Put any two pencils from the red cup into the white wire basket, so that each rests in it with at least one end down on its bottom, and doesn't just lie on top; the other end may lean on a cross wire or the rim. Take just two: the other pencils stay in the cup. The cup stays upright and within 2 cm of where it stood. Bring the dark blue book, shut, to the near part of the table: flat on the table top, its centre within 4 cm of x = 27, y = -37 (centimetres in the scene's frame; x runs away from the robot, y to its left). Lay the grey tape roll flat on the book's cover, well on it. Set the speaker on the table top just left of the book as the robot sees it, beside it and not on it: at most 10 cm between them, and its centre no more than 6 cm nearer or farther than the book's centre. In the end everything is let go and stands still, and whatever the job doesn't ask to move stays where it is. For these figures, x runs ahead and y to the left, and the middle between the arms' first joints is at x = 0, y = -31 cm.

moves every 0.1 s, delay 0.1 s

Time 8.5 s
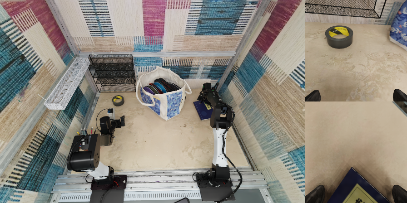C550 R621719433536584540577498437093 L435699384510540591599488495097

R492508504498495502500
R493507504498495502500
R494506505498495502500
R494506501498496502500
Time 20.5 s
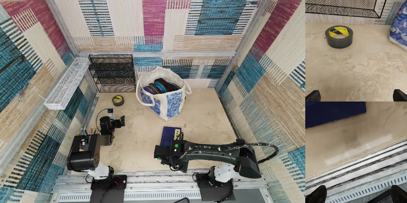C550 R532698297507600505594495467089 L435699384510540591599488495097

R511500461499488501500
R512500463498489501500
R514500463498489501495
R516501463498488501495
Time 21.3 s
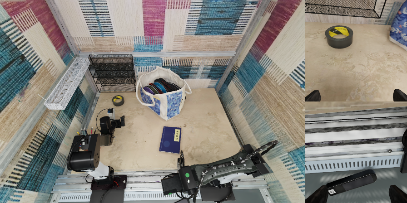C550 R538698272504600503600496501084 L435699384510540591599488495097

R516502464498488502494
R515502465498489503494
R513501466498489503500
R509501477498494503500
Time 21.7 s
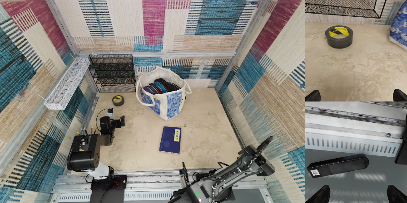C550 R543698259503600502598497519079 L435699384510540591599488495097

R507501482498495502500
R506501484499495502500
R506501483499495502500
R505501484499495502500
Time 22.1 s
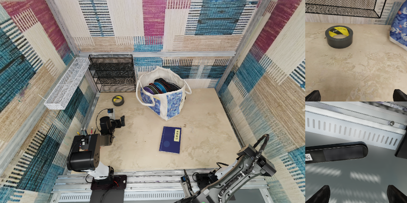C550 R545698253502600501596498528079 L435699384510540591599488495097

R503501488499497502500
R502501489499497502500
R500501492
R500501492499499501500
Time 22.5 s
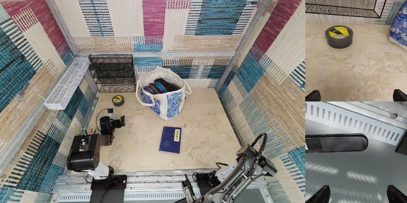C550 R547698249501600501594499533079 L435699384510540591599488495097

R500501492499498501500
R501500490
R501499491499498501500
R499499493
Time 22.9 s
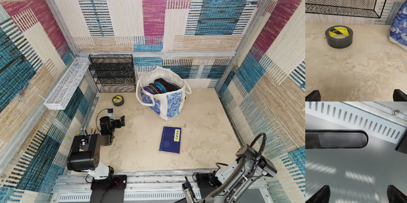C550 R548699247502600501593498536079 L435699384510540591599488495097

R497499495
R497499496
R497499496
R497498496
R497498496
R497498496
R497498496
R497499497
R498499497
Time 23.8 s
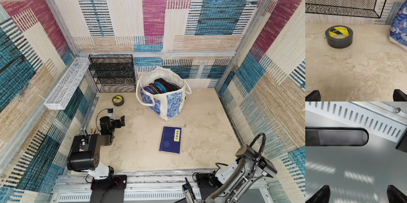C550 R548699247502600500593498537079 L435699384510540591599488495097

R498500498
R498499498
R498499498
R498500498
R498500498
R498500498
R498499498
R498500498
R499499498
R499499498
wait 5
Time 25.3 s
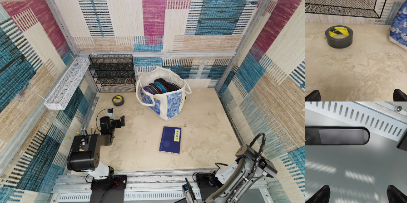C550 R548699246501600500593499537079 L435699384510540591599488495097

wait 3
R498501501500493501500
R496502501500486501500
R493503502500478501500
R492505504500474501500
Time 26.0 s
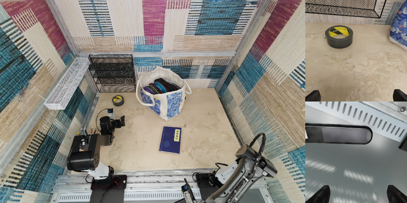C550 R548699245501600499591500542079 L435699384510540591599488495097

R491506505501471501500
R489507507501471501500
R489508508501470500495
R489508508501470500495
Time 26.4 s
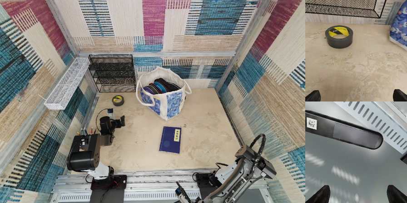C550 R545700246500600499578501563078 L435699384510540591599488495097

R490508508501469500500
R491508508501469500500
R491508508501469500500
R491509508501469500500
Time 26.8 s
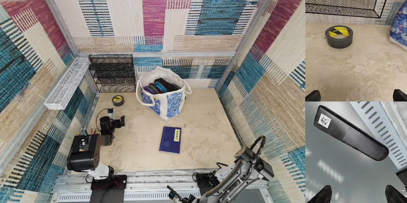C550 R542701248500600499558501582075 L435699384510540591599488495097

R491509508501469500500
R490509508501469500500
R490509508501469500500
R490509508501469500500
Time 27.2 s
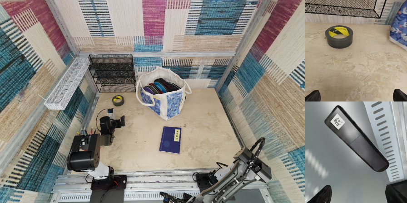C550 R539703249501600499534501594075 L435699384510540591599488495097

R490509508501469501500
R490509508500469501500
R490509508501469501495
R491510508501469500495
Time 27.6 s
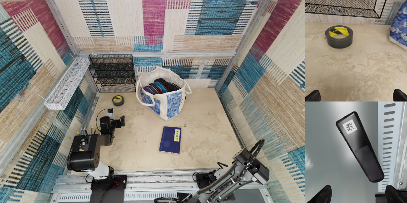C550 R536704251500600499507501600074 L435699384510540591599488495097

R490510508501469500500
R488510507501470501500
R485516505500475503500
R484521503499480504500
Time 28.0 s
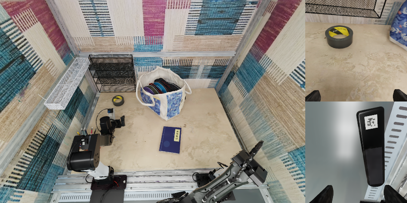C550 R533707252501600499480501598070 L435699384510540591599488495097

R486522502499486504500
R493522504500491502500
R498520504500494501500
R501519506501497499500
